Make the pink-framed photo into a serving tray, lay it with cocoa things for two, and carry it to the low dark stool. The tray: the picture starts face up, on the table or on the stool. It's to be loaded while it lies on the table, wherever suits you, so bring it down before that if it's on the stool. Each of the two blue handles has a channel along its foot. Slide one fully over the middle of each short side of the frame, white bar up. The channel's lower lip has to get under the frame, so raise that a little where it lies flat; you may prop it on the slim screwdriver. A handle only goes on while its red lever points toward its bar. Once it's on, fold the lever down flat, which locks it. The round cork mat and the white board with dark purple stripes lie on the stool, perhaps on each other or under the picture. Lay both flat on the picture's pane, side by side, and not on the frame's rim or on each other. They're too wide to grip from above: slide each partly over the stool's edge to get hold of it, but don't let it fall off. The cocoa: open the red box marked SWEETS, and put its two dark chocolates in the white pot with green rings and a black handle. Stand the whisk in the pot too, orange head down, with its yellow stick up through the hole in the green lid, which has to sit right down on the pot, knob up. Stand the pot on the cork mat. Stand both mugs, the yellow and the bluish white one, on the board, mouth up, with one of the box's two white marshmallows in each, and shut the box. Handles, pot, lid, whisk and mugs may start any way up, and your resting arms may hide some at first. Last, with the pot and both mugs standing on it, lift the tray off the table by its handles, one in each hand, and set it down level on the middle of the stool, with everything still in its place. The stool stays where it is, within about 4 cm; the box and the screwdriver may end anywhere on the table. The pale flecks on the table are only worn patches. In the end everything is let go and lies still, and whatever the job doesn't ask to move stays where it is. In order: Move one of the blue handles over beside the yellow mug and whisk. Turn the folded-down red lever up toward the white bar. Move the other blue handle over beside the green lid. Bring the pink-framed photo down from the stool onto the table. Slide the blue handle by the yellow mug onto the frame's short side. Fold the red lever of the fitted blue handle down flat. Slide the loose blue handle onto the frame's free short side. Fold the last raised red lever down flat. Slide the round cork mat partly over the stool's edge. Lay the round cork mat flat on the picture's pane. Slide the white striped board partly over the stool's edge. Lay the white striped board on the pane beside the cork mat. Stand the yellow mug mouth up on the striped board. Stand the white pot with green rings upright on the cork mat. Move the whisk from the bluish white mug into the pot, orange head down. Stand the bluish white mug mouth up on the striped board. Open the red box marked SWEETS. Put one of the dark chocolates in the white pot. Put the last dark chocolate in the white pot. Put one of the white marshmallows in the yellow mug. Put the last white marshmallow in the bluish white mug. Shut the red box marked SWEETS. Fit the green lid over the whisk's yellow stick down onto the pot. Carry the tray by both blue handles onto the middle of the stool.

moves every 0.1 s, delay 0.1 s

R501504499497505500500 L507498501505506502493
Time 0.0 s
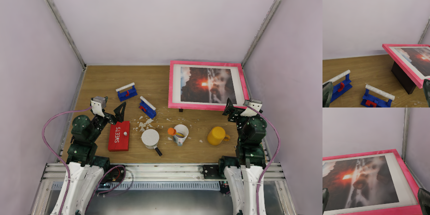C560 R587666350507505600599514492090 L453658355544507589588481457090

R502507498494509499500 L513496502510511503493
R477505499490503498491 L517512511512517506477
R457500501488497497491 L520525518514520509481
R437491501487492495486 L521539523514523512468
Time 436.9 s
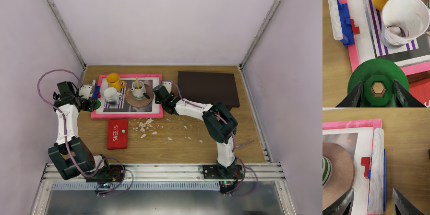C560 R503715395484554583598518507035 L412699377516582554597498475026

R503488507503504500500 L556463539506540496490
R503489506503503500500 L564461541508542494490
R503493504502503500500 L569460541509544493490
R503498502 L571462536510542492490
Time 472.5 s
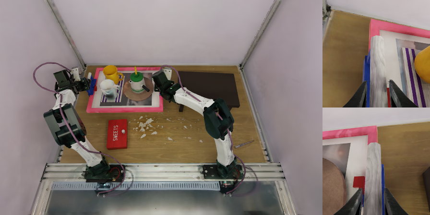C560 R503701407488552584598519502016 L394700415517559579596472500017

R505455493498499498490 L504453491
R506454492498499498490 L506450489
R508453492498498498490 L507448488
R511454492499498498490 L510448487499499499490
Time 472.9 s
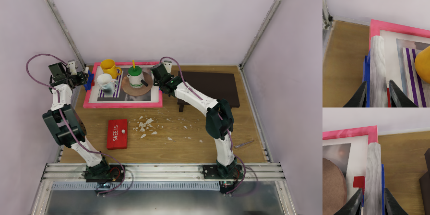C560 R502690408488552585598519502016 L393689417518559579596472499017

R514456491499498498490 L513448486
R519457491498498498490 L519451485499498499490
R524456491499498498490 L524452485
R531455491 L530453485500497499490
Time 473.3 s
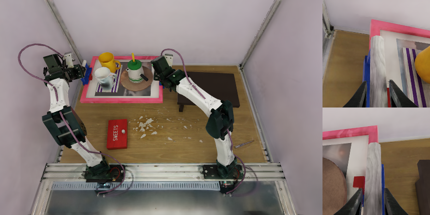C560 R504677408489552585598519501016 L396676417517559579596474499017

R535455491501497500490 L534453485500497499490
R541455488501497501490 L540458484501497499490
R545454486502496502490 L544460484501498498490
R549461485502496503490 L547467484502497498490
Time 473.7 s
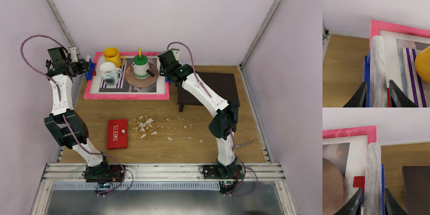C560 R514669408491552585598518500016 L406668418517559579597475499017

R551474484501496502490 L549472484502497498490
R551486485501495501490 L549481483501497499490
R548491487501495501490 L547488483500496499490
R544493488501494501490 L544494484499495499490
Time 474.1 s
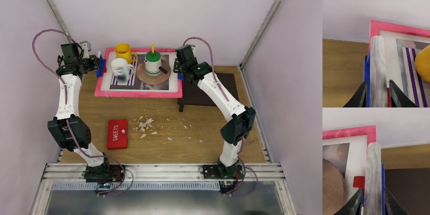C560 R532665405493552585598519497016 L423662417520557580597474495017

R543494489501494501490 L543497485499494499490
R543494490502493501490 L542496486500494499490
R543494490502493501490 L542495486500494499490
R542493490503493502490 L541492486501494499490
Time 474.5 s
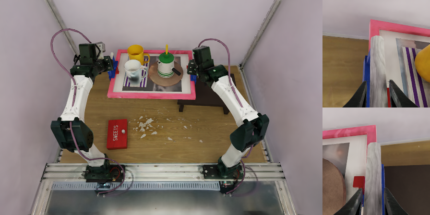C560 R546665403494554584598517496016 L438664416520560578597474494017

R540491491503493502490 L540490487502494499490
R540492492504493502490 L539490487503494499490
R539492492504493502490 L539490489503494499490
R540493493504493502490 L540490490503494499490
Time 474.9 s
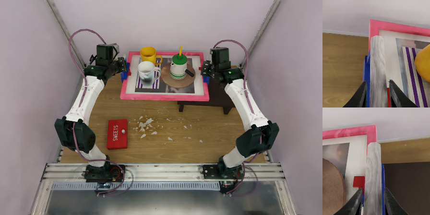C560 R562665401494555583598517496016 L454665414521561577596474494017

R540493493504494502490 L541489493503495499490
R540493494504494502490 L541490495503495499490
R541494494504495502490 L542491498503495499490
R540495494504495501490 L542493499502495500490
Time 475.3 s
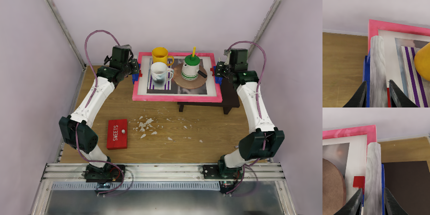C560 R579664399494555584598518496016 L471663411522560577596474492017

R540496494504495501490 L542494499502495500490
R538497494504495501490 L540494498502495500490
R537497494504495501490 L539495496501495499490
R534500494504495502490 L536497495501495500490
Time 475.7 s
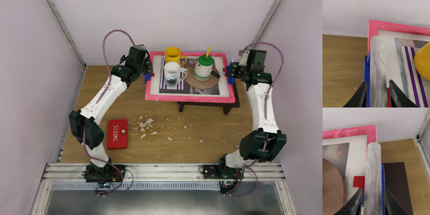C560 R592664397495554584598517494016 L485663412524559578596474490017

R532503495504494502490 L534499495501495500490
R529507497503494502490 L532503495501494500490
R527510499503494502490 L529506495500494501490
R524513501503494502490 L526507496500494501490
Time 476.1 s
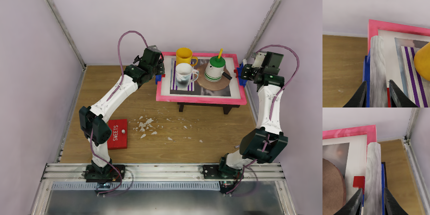C560 R607664394498553585598516492016 L500665411526558577595473488017

R523516503503494503490 L524507497501494501490
R521519505503494503490 L520507496501494501490
R519518507503494503490 L518506497502494500490
R515518507504494503490 L514506498503494500490
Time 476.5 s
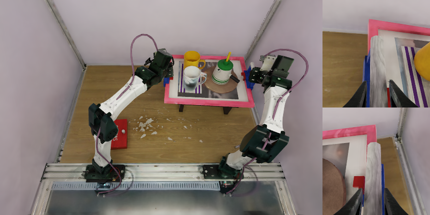C560 R616668393499554584598516491016 L509669410527559576595472488017

R511518508505495503490 L511506499504493500490
R507518507505495503490 L507507500504494500490
R504519508505495503490 L504510500504494500490
R501518508505495502490 L501512499503494500490
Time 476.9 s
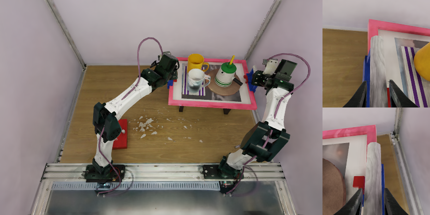C560 R620673392498554584598516491016 L513672410527559576595472488017

R499520508504495502490 L500516498503494501490
R498520507504495502490 L498516498502494501490
R498518506504495502490 L498515498502494501490
R497517506504495503490 L497513498503494500490
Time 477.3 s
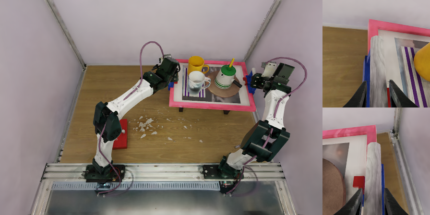C560 R621679393498554584598516492016 L514678411526559576595473488017

R497516506504495503490 L497513498503494500490
R497516506504495503490 L496514498503494500490
R496518505504495503490 L495512497503494500490
R495518505503495503490 L494512497503494501490
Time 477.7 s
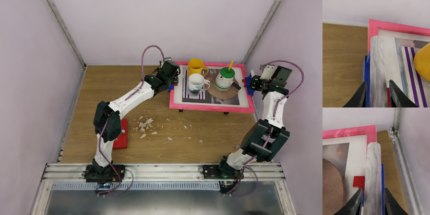C560 R622683393499554584598516491016 L515683411526559576595472488017

R494518504503495503490 L494511496502494501490
R494514504503495503490 L493508496502494501490
R494512504503495503490 L493506495502495501490
R494510503503495504490 L492506495502495502490
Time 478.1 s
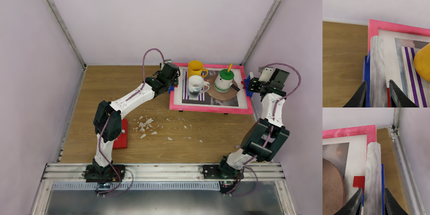C560 R622686393499553585598516491016 L515685411526558577595472488017

R493510502502495504490 L492505494501495502490
R492510502502495504490 L491504493500495502490
R492509502502495504490 L491504493500495503490
R492509502501495504490 L491504493500495503490
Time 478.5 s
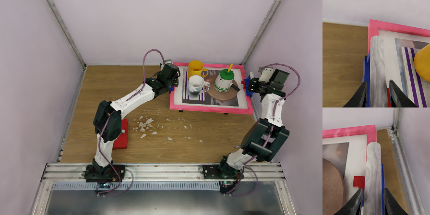C560 R622686393499553585598515491016 L515685412527557578595471488017

R492508502501495504490 L491504493500495503490
R492507501501495504490 L491504493499496503490
R492506501501495504490 L491504494498497503490
R493504500501496504490 L492504495498498503490
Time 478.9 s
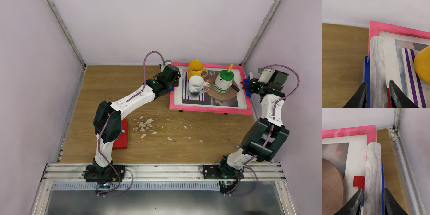C560 R622688394498552585598516492016 L515685411525556579595471490017

R493502500501497503490 L493504497498499503490
R493502500500497503490 L494504498498499503490
R494502500500497502490 L494504499498499503490
R494502500499498502490 L495504499
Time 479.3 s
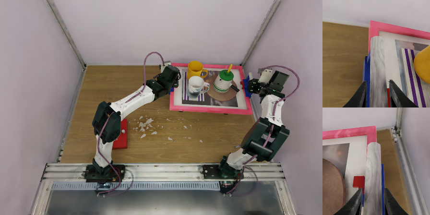C560 R622688394496551586598518494016 L514685410524556579596472491017

R495502500 L496504500
R496502500 L497504500
R497502499 L498504501
R497502499 L498504501
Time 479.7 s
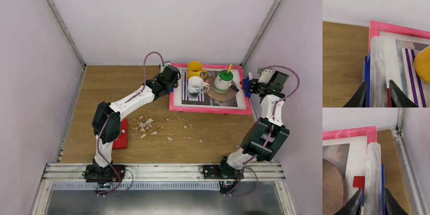C560 R621688394495551586598519494016 L513685409523557579596473492017

R498502499 L499504501
R498501499 L499504501
R498502499 L499504501
R498501499 L499504501
R499501499 L499504501
R499501499 L500504500
L500504500
L501504500
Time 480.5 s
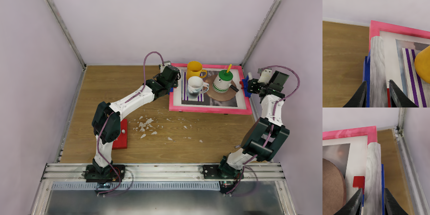C560 R621688394494551586598519495016 L513685409522557579596473492017

L500504501
L501504500
R500501499499500500521 L501504500499501500520
R500501499499500500521 L501504500499501500520
R500501499499500500519 L501504500499501500519
R504506497498502499500 L502504499
R505509496497503499500 L503504499
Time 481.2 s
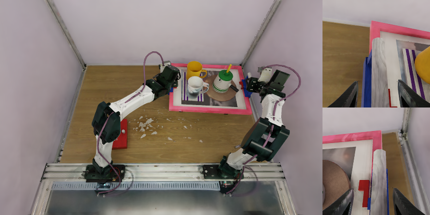C560 R620686395491549587598520499036 L513685409522557579596473493035

R505509496497503499500 L502504499
R504509497497503499500 L502504499
R503508494497503499500 L501502497
R501508491496502500500 L500501495
R499505485496501501500 L498499489499500501500
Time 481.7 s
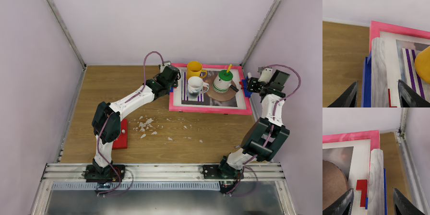C560 R621686394493550586598519497036 L513685409522557579596473492036

R497501479496500502500 L494496483498500502500
R497489473497499501500 L491487475
R498478467 L488479468
R498468468500499500500 L489472465
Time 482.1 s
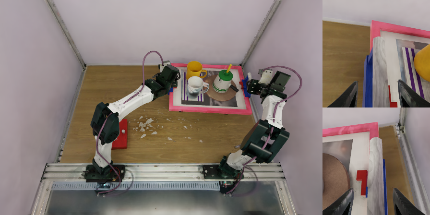C560 R621686388494554584598520494036 L512681406523557579596474492036

R498461472502498499500 L490471466499499501500
R498463480503498499500 L491481474
R498470486503498499500 L493488481499499501500
R497484491 L495493489
